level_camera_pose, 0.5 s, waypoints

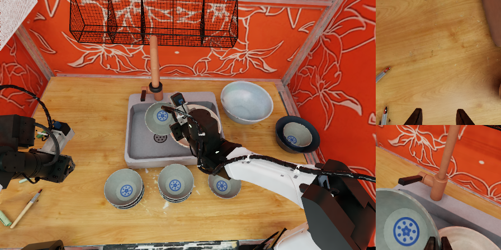R -2 524 406, -43 29 86, 85 -20 49, 7. L -314 572 229, 9 92 38, 98 0 -21, 34. Camera 717, 5 83 56, 100 -7 0
R499631351457529586585480549007 L421643307509592538598500479034

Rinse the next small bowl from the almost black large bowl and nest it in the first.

R500624350455483588585461536000 L422643307509592538598500479034
